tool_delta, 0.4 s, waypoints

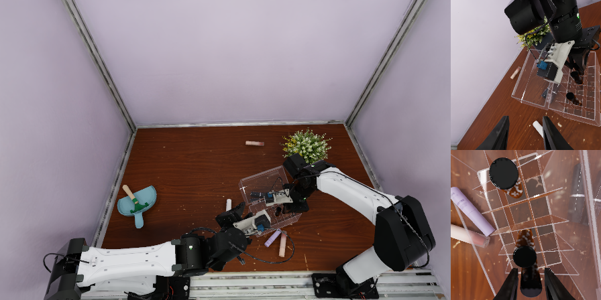R 206 798 360, -24 97 -3, -9 1 100, 28. L 46 647 286, 47 32 82, 53 64 -55, 37. Camera 868, -2 78 63, 100 2 0

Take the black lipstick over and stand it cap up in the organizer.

R505501484500500500497 L500500500500500500501
